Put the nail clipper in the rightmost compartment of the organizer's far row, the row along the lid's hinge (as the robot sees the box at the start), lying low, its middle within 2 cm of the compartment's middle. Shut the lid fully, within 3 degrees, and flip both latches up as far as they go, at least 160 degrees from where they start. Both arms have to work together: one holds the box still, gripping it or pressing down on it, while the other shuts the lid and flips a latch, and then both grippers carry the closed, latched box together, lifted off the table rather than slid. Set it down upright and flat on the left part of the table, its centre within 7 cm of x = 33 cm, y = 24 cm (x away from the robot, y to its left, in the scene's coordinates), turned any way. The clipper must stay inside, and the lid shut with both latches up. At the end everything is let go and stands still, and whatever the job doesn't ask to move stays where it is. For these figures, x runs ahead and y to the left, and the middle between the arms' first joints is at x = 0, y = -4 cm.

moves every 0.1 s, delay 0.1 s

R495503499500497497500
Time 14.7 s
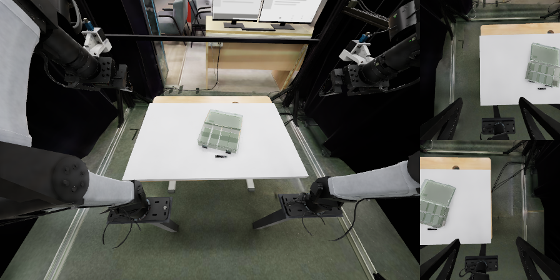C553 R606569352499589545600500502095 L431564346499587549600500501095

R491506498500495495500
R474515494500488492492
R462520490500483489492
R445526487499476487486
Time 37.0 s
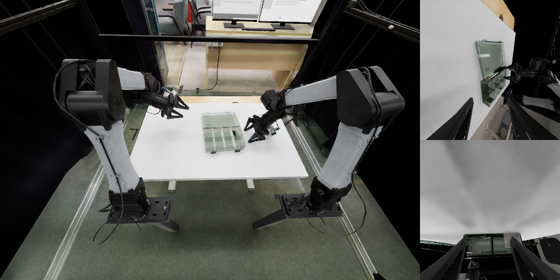C553 R551640363447585495509499400075 L476615378581557512557418503059

R490508487497498500500 L526529515497501488500
R498507488497499499460 L522528508498500495500
R500507489496499499460 L519531505499500497500
R503510491497500496460 L517533502498500498500
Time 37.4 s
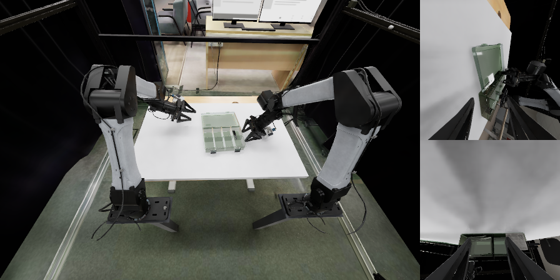C553 R548640363447584496510501400058 L484624384588547508547412504056

R505514493498501493460 L515534500497500498500
R505513492498500493461 L510524498497500499500
R503512491498500495461 L506515496
R503509493498499496490 L502505497499500499500
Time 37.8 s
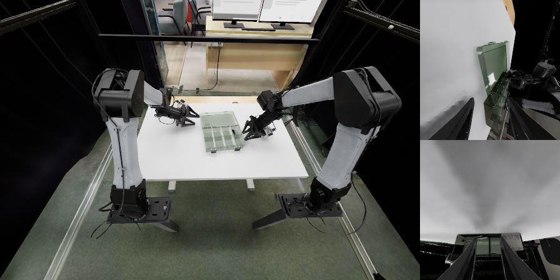C553 R547640363447584496509501400040 L488633384588546508546411505056

R503505494499499497490 L499500499500501499500
R503506494499499497490
R503506494499499496490
R503506494499499496490
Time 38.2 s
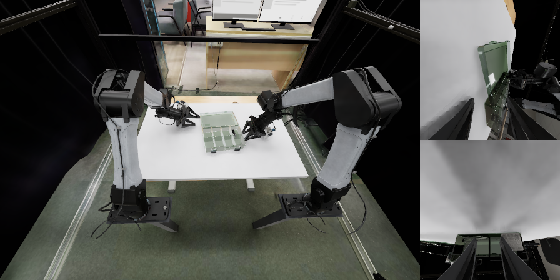C553 R547640363447584496509501400040 L489634384588546508546411505056

R503506494499499496490
R503506494499499497490
R503506494499499497490
R503506494499499497490 L501501499
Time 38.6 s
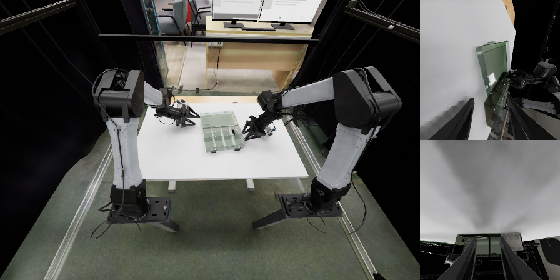C553 R547640363447584496509501400040 L489633384588546507546411504056

R503506494499499497490 L501501499
R503506494499499497490
R503506494499499497490
R503506494499499497490
R503505494499499497490
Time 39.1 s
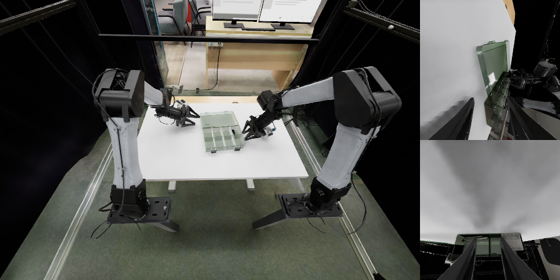C553 R547640363447584496509501400040 L489633384588546507546411504056

R503505494499499497490
R503505494499499497490
R503505494499499497490
R503505494499499497490
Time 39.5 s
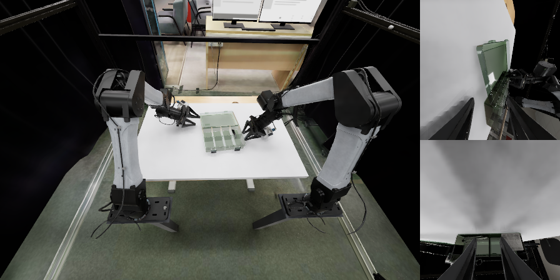C553 R547640363447584496509501400040 L489633384589545506545411504056

R501501495500500500490 L506507506
R500496497501500503490 L511513512500499500500
R501496497501500502508 L516513513500498501500
R502497497 L521508509499497502500
R502497497 L524506505498497503506
